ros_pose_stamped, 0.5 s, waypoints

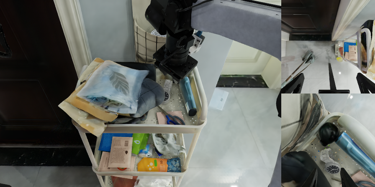R 362 -95 75, 29 -4 -96, -67 -72 -18, 42. L 269 333 221, 46 -2 -89, 1 -100 2, 95. Camera -83 -7 470, 69 1 -73, 1 -100 0
right_pose: {position: {x: 0.3615, y: -0.0950, z: 0.0753}, orientation: {x: -0.917, y: 0.370, z: -0.144, w: 0.038}}
right_gripper: {position: 0.0416}
left_pose: {position: {x: 0.2689, y: 0.3326, z: 0.2209}, orientation: {x: 0.971, y: 0.007, z: 0.238, w: 0.010}}
left_gripper: {position: 0.0946}

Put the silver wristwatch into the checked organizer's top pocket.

right_pose: {position: {x: 0.3818, y: -0.0930, z: 0.0334}, orientation: {x: -0.917, y: 0.370, z: -0.145, w: 0.040}}
right_gripper: {position: 0.0428}
left_pose: {position: {x: 0.2688, y: 0.3325, z: 0.2208}, orientation: {x: 0.971, y: 0.007, z: 0.238, w: 0.010}}
